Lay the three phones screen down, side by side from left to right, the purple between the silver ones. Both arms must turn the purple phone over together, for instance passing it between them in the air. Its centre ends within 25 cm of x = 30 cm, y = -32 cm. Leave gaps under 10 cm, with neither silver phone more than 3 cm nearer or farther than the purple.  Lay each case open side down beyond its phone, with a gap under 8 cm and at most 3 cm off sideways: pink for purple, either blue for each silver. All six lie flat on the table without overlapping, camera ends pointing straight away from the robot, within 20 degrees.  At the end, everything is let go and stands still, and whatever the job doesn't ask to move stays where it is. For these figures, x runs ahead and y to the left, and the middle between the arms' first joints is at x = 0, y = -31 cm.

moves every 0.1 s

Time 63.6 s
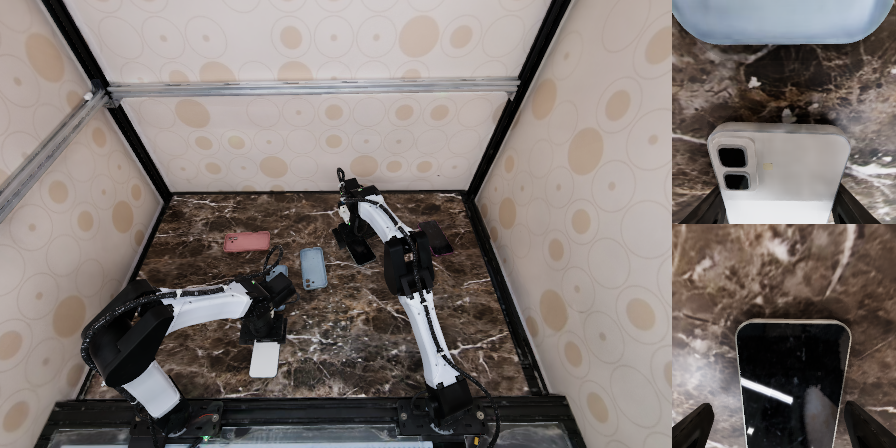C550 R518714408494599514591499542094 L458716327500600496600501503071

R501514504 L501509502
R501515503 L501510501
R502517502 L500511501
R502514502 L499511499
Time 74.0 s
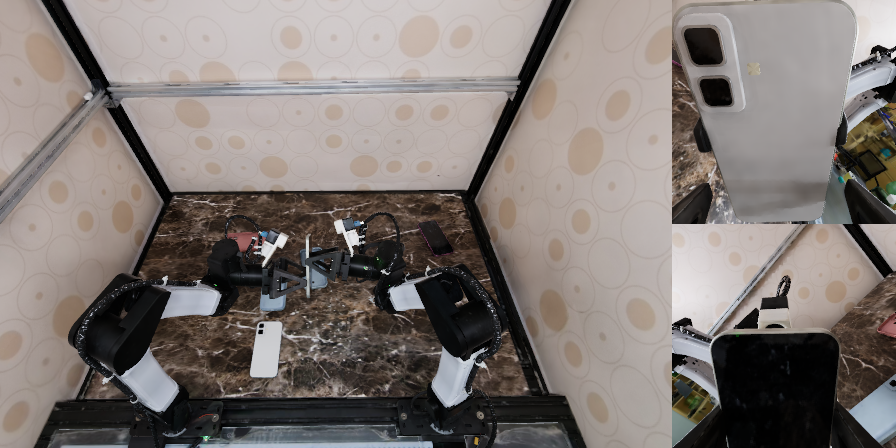C550 R486660357401491511501573568071 L486668348600504497501431428094

L504504504497496502500
L504504504498496502500
L504503503498496501500
L502502503498497501500
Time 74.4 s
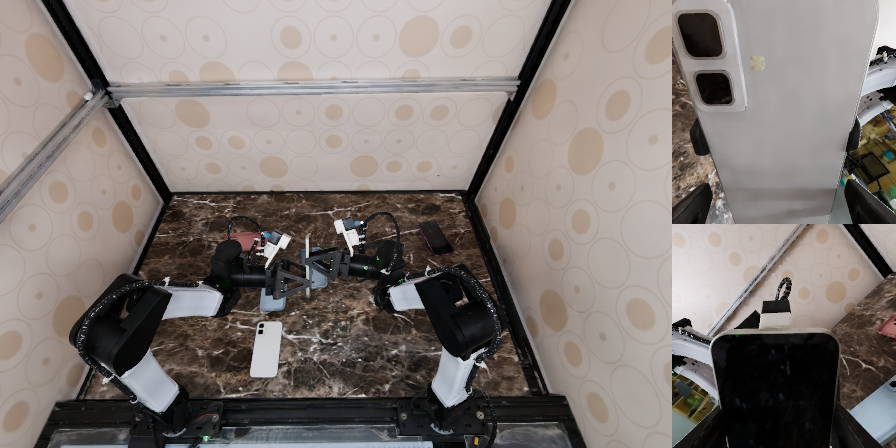C550 R486660357401491511501573568071 L488669349600505498503430428094

L500502503498497501500
L499502503498498501500
L499502503
L499502502
L499502502
L499502502
L499502502
L499502502
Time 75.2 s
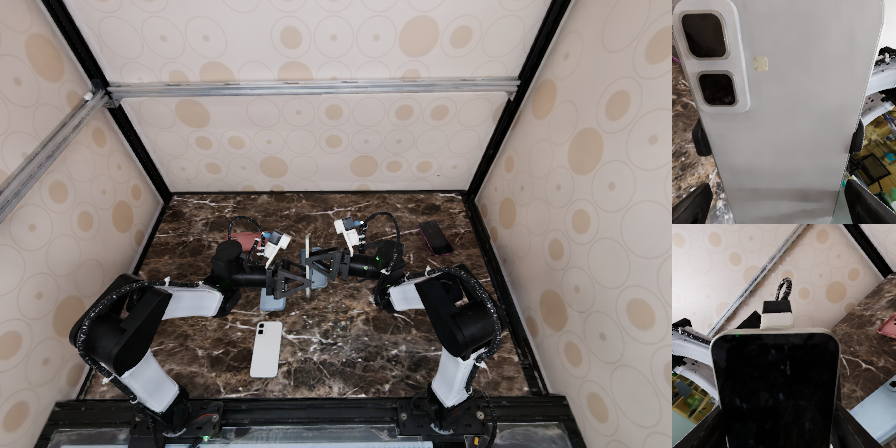C550 R486660357401491511501573568071 L488669349600506499503430429094

L499501502
L499501502
hold
hold
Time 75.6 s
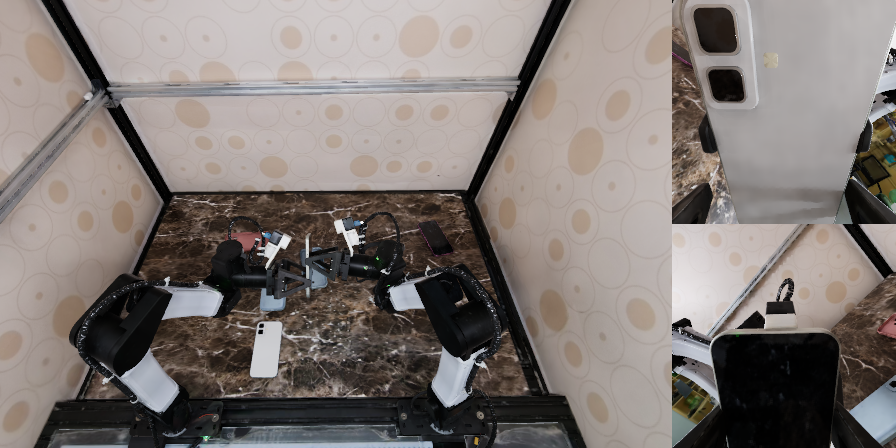C550 R486660357401491511501573568071 L488670349600506500504429430094

hold
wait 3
L500499500500499500465
L500499500500500500465
L500499500500499500481
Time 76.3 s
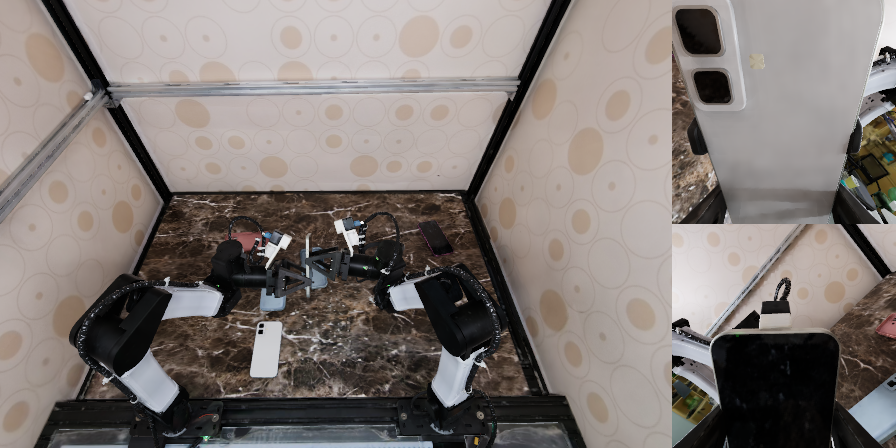C550 R486661358401491511501573568071 L488669349600506499503429429071

R500498498 L500500501500499500489
R500498498 L500500501500499500489
R500498498 L499500501500499500489
R500498498500500500524
R500498498500500500524
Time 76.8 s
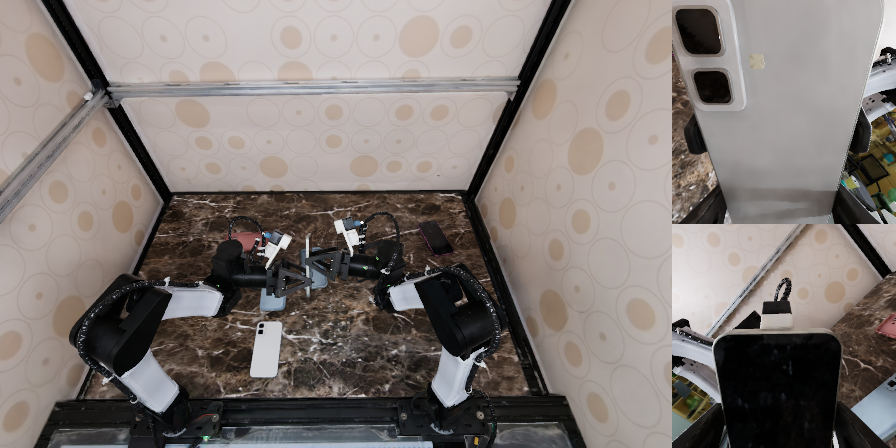C550 R486661358401491511501573568085 L488670349600506499504429430071

R500498498500500500517
R500499498
L500498499
L500498499
R506499499 L495497500
R511498499 L489496500
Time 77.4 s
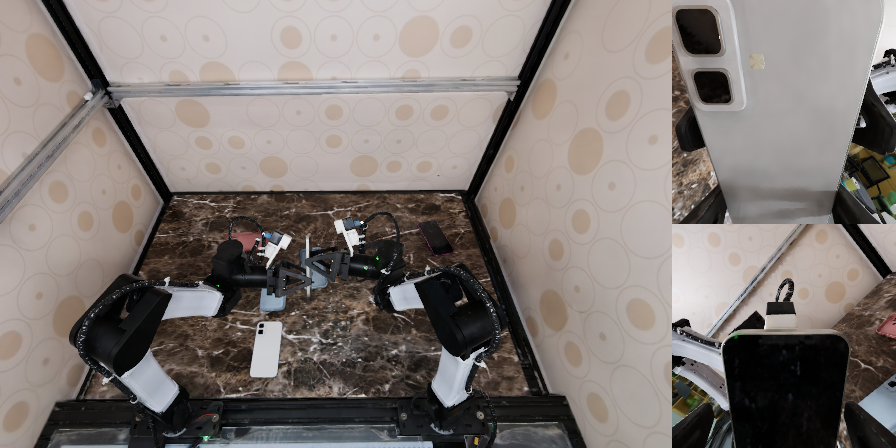C550 R486660357401491511501573568094 L488670349600507500505428430071

R521498500 L482495500
R529499501 L476494498501500500490
R536507507499504495500 L485498491499500505490
R538514511497507491500 L495500484498499509490
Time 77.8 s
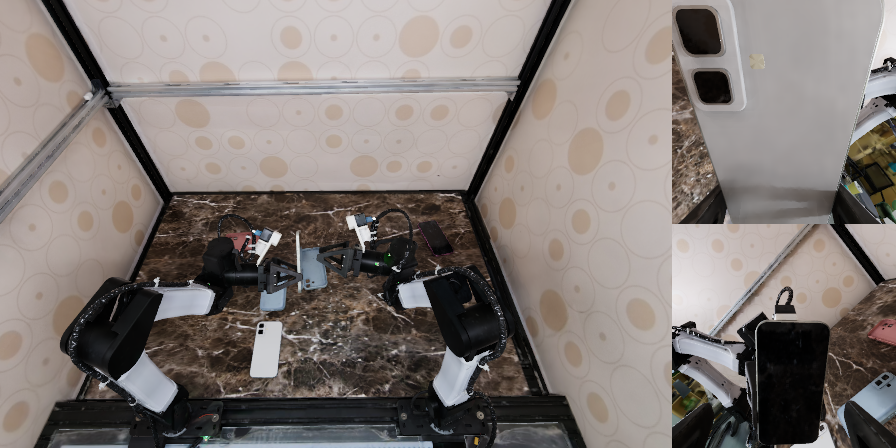C550 R494658360401491514503572570094 L482670351599509504510427432071

R531515509497507490500 L502503483497499510490
R531522512495508487500 L508508484495497513490
R531530515493509485500 L511513486494495515490
R531532516493509485500 L511511488494494515490
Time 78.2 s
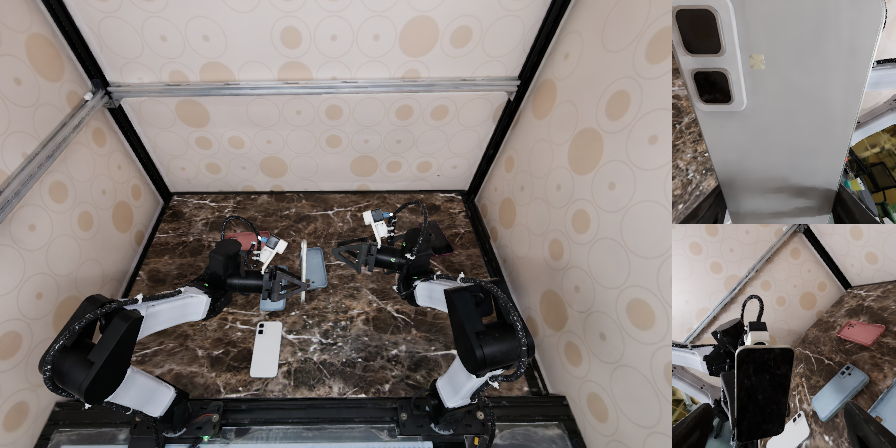C550 R504660366403501524517570569094 L485673346597522505521425437071

R533529519494510484500 L511507490496494515490
R534528520495510483500 L511506492496492516490
R532525518495509484500 L510504493497493514490
R534527517494510482500 L511504492497493515490
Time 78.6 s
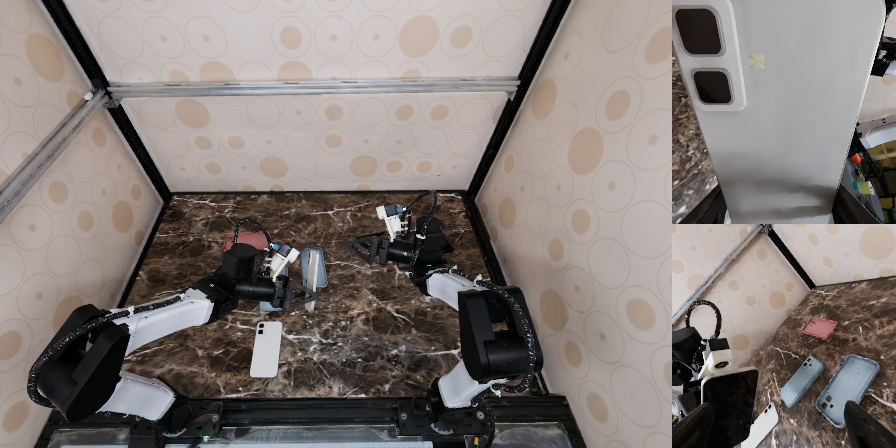C550 R514665373407515534535568565094 L489677341592538508536426444071

R535529516493510481500 L510504493496492515490
R533527514493509482500 L510501494497492513490
R535527514493508482500 L510500493496492513490
R536529514492508481500 L510500493495491514490
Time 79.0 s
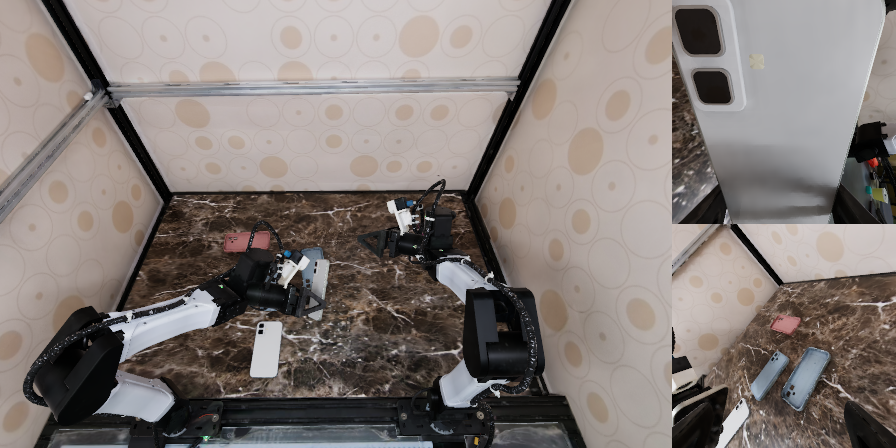C550 R524668381415529543552561560094 L493681338584554510551430450071

R534531513492507482500 L510498494496491513490
R536536513490508481500 L511500494495491513490
R537539512488507481500 L510505494494490515490
R535535511488507482500 L509507494494490514490
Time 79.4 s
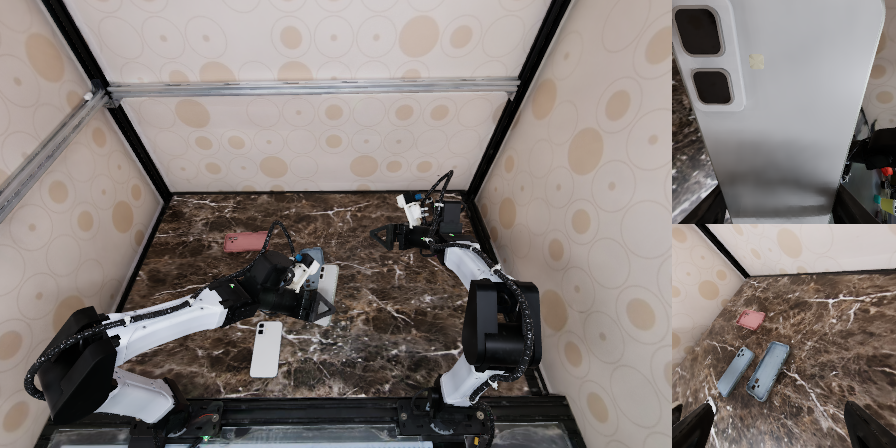C550 R533671387424543549565553554094 L497681335576564512562435455071

R536533512489506482500 L510510493493490515490
R537534511488506481500 L509511492492489516490
R535533510488505482500 L509509494493490515490
R537533510487505482500 L509508493493490515490
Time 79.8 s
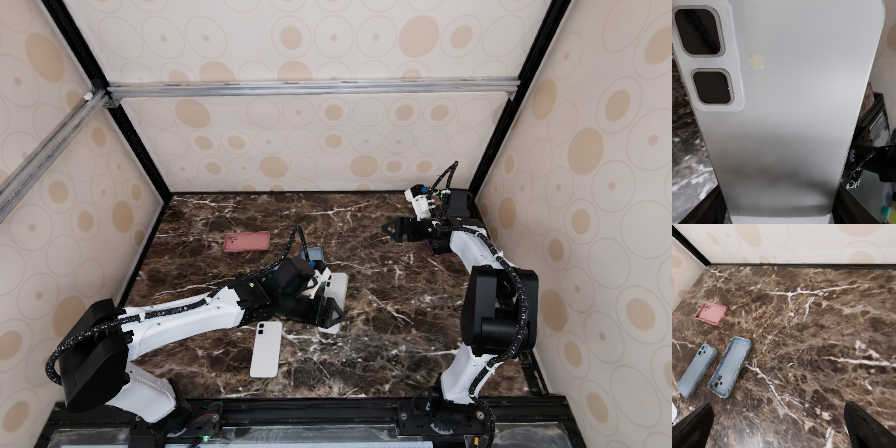C550 R545676395439559553579541546094 L502685331563577512575444464071

R538533509487505481500 L508510492493489516490
R535532508487504483500 L507510492493490515490
R537533507486504482500 L507511491493490516490
R539534508485504482500 L506512490492489517490
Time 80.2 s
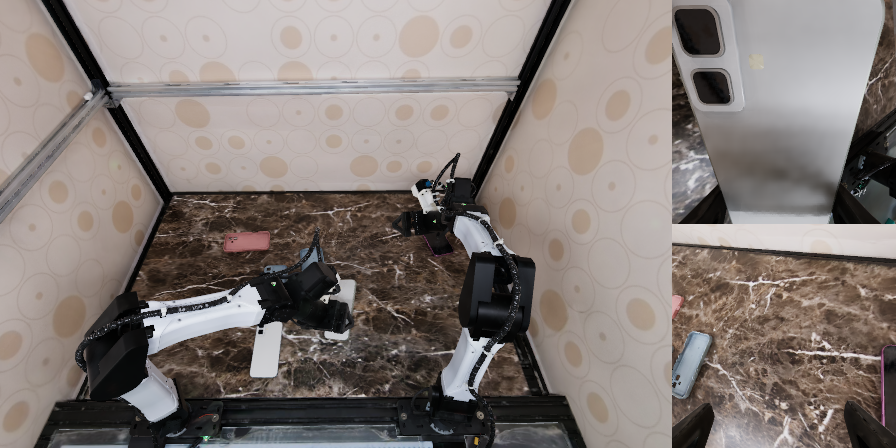C550 R556680402453571552587529539094 L507687328551586511584454473071

R536532506486503483500 L505510491493490516490
R538532505485503483500 L504511489493490517490
R539533504483503483500 L502512487492489518490
R536531504484502484500 L501512488493490518490
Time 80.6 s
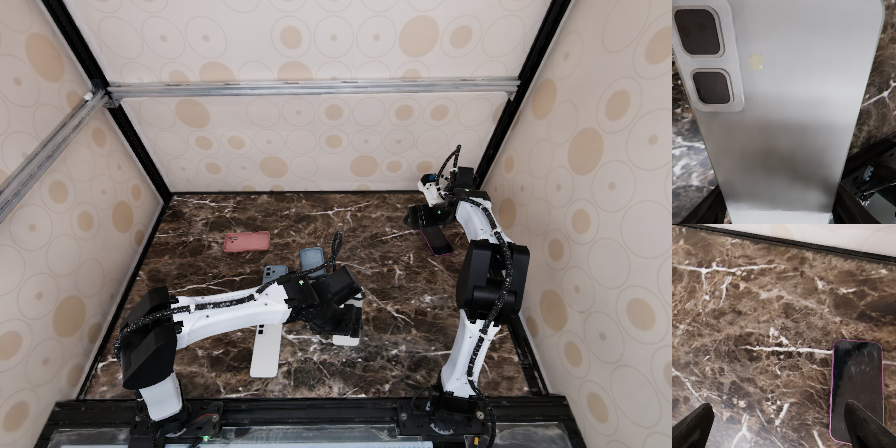C550 R566684410468581550593515534094 L512690325538592508591464481071

R537535503483502484500 L500513487492490519490
R537538500482501484500 L498514487492489520490
R536537500482501486500 L497513487492489519490
R532540497482501488500 L496516485492489521490
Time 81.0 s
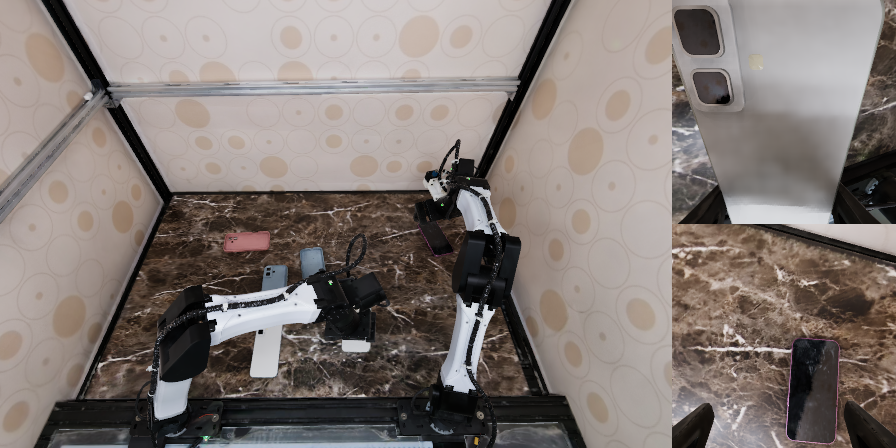C550 R577690417483588544595503531094 L517693322525597504596476490071

R526540492483501491500 L494517484492490521490
R520538489484500493500 L493517485493491521490
R514532486487500495500 L487514488494492518490
R509526485489499497500 L484513490495493516490
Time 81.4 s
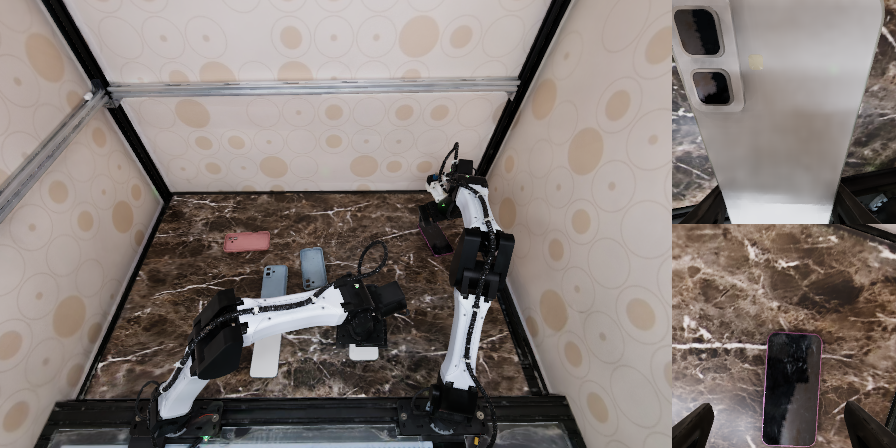C550 R582696419490592538595497530094 L521697319513599499599487496071

R506521484491499499500 L483512492496494514490
R504521485491500500500 L485512492497495513490
R503522485491500501500 L487513492497496512490
R503522485491500501500 L487512492497496511490
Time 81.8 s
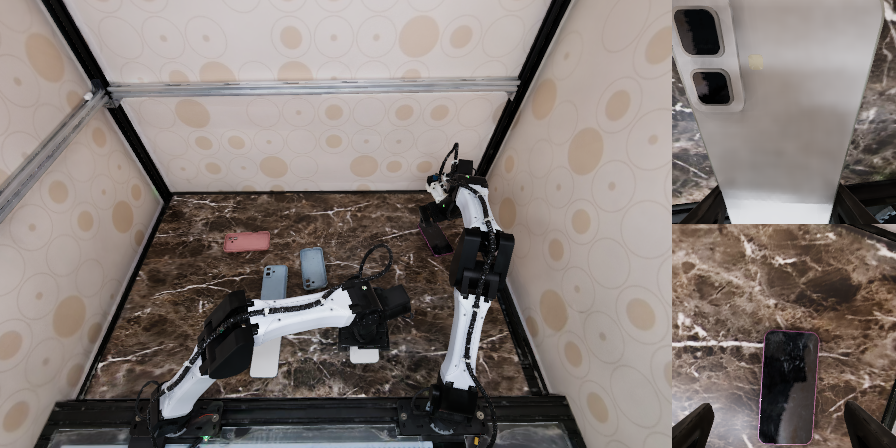C550 R582696419492592538595496531094 L522700318508600498600492499071

R503523485491500501500 L487510493498496511490
R503523485491500501500 L486509494498497510490
R503523485491500501500 L486509495498497509490
R502523485491500501500 L484508495499498508490
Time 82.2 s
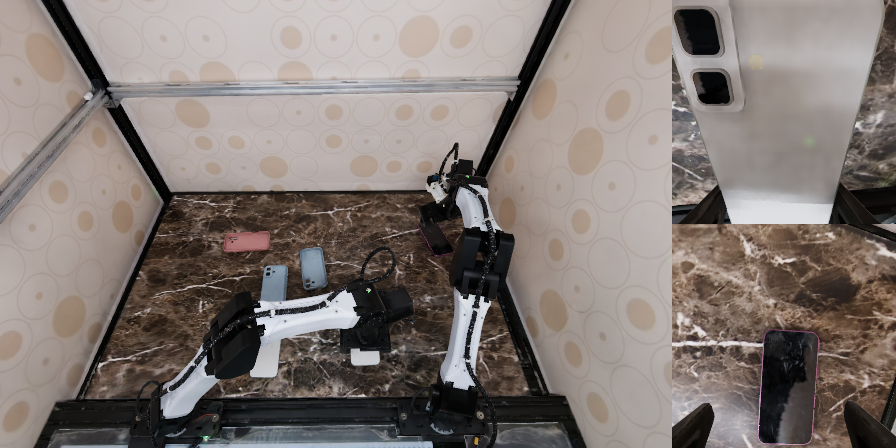C550 R583696419492592538595496531094 L522702317506600497600494500071

R502523485491500502500 L485506496499498508490
R502521485492500502500 L485506496499498508490
R501519486492500502500 L484506496499498508490
R500518487492500502500 L484506496499498508490
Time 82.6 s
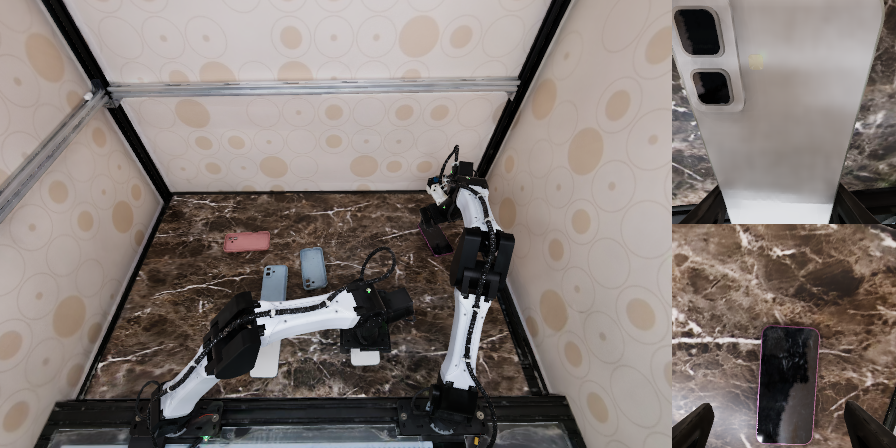C550 R583698418492593536595496530094 L522702317506600497600494501071

R499515488493499501500 L484506496499498508490
R499515488493499501500 L484506495499498508490
R499514489494499501500 L484506496499498508490
R499514489494500501500 L485506495499498508490
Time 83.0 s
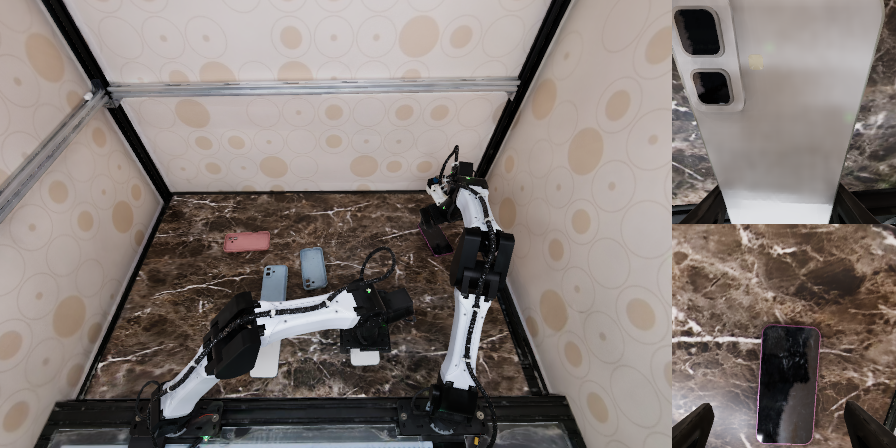C550 R583698418492593536595497531094 L522702318506600497600494501071

R499514489494500501500 L485506495499499507490
R500514489494500501500 L485506496499499507490
R499514489494500502500 L486506496499499507490
R499514489494500502500 L487505496499499507490
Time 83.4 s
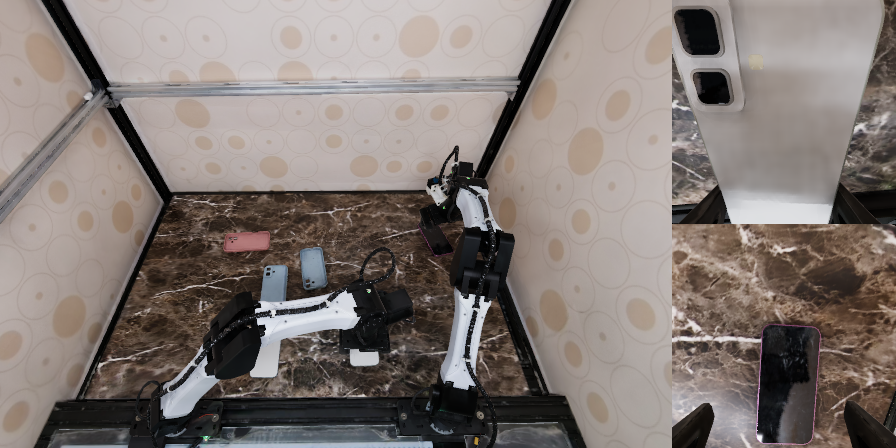C550 R583698418492593536595497531094 L522703317505600497600495501071

R500514489494500502500 L487505496499499507490
R499514489494500502500 L487504496499499507490
R499514489494500502500 L487504496499499507490
R499514489494500502500 L487505496499499506490
R499514489494500502500 L488504496499499506490
R499514489494500502500 L488505497499499506490
R499513490494500501500 L488504496499499506490
R499510492495500501500 L488504497499499506490
R499507495497499501500 L488505497499499506490
